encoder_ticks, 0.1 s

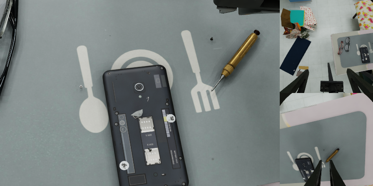R joints 13 116 92 -57 -1 16, 409 -162 75, 14 4 -99, -4 -100 -5, 20. L joints 14 77 98 -83 6 10, 278 311 308, 47 1 -88, 3 -100 1, 92. Camera 6 1 682, 43 -8 -90, -4 -100 7
2201,3369,3091,1399,2041,2230,20,2206,2926,3158,1105,2116,2167,92

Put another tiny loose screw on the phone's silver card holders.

2218,3389,3122,1391,2048,2068,20,2206,2926,3158,1105,2116,2167,92
